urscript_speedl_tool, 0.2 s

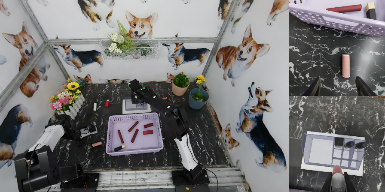R -42 761 599, -13 85 51, 98 2 21, 19. L -327 811 335, 50 85 19, 31 3 -95, 57. Camera 889, 0 77 64, 100 0 0

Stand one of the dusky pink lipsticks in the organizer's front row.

speedl(in_tool([-0.005, -0.001, 0.011, 0.00, 0.00, 0.00]), a=5) # right
rq_move(239) # right
speedl(in_tool([-0.024, 0.018, 0.002, -0.02, -0.04, 0.03]), a=5) # left
rq_move(99) # left
